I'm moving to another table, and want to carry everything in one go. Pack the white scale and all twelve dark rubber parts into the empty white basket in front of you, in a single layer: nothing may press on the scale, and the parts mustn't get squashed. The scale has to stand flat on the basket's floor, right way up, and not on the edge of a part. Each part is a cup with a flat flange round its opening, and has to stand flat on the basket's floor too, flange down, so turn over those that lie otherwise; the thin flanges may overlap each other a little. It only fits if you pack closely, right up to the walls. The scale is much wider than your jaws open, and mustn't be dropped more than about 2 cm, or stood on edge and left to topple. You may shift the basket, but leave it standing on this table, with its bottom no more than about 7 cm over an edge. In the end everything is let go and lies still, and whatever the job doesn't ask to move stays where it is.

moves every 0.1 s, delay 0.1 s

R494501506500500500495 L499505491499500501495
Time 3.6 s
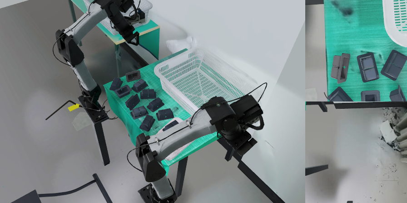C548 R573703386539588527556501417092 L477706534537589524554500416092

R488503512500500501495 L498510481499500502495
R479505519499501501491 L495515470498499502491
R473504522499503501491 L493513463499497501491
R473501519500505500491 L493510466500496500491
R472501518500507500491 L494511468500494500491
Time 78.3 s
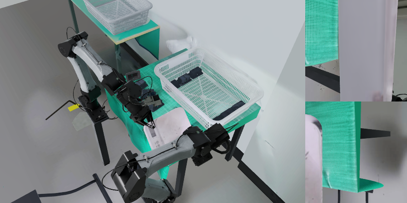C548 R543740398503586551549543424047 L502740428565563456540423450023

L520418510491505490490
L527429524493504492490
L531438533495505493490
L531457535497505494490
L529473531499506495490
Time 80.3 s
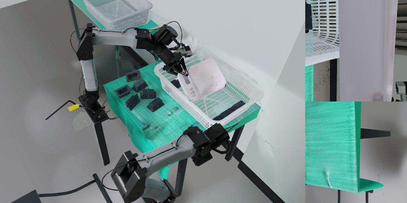C548 R543740398503586551549543424047 L539713476569553451535416459023

L523494524499507497490
L527493531499506496490
L522495525499506496490
L521498524499506496490
L522500525498506496490
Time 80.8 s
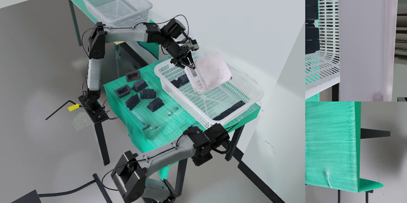C548 R543740398503586551549543424047 L547713488569553451535416459023

L527501530498506496490
L519501524498506497490
L514514517502506499490
L511524510505506501490
L512533510507506502490
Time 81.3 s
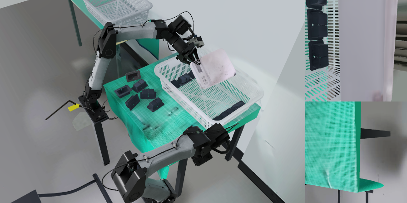C548 R543740398503586551549543424047 L554717498568554451536417458023

L511526509506505502490
L508530507507504503490
L506530504508504502490
L505530503508504501490
L504534502506504502490
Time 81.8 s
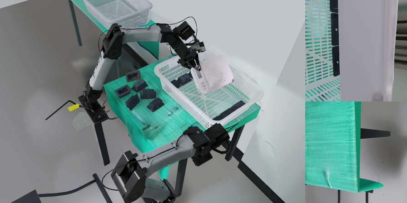C548 R543740398503586551549543424047 L556728501565562456539423449023

L502535498503504504490
L501535496502504505490
L501532496502504505490
L502529496502504504490
L502527496501504503490
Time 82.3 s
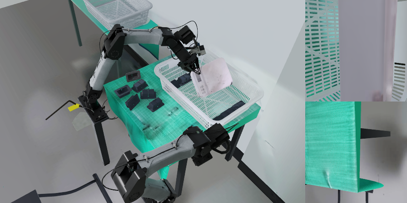C548 R543740398503586551549543424047 L556735502563567461541428443023

L501526496501504503490
L500526496500504504490
L500526496500503504490
L501526496500503504490
L500523495499503503490
